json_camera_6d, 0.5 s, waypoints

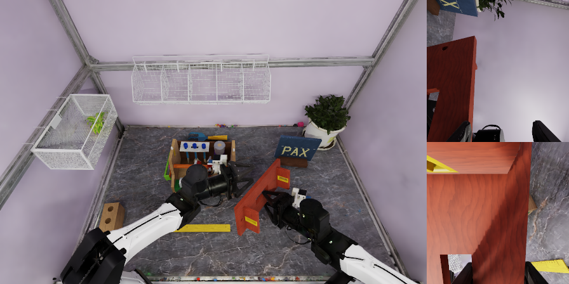R 184 199 757, -58 -32 75, 14 86 48, 45. L 115 102 682, 94 -26 22, -6 -76 -64, 55. Camera 872, -2 -64 -77
{"right": {"position": [0.184, 0.199, 0.757], "rotation": [0.801, -0.388, 0.456, 0.144, 0.864, 0.482], "gripper": 0.045}, "left": {"position": [0.115, 0.102, 0.682], "rotation": [-0.336, -0.592, 0.732, -0.058, -0.763, -0.644], "gripper": 0.055}}

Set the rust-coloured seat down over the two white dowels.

{"right": {"position": [0.172, 0.170, 0.730], "rotation": [0.766, -0.434, 0.475, 0.073, 0.793, 0.605], "gripper": 0.030}, "left": {"position": [0.120, 0.097, 0.688], "rotation": [-0.340, -0.587, 0.734, -0.050, -0.768, -0.638], "gripper": 0.056}}
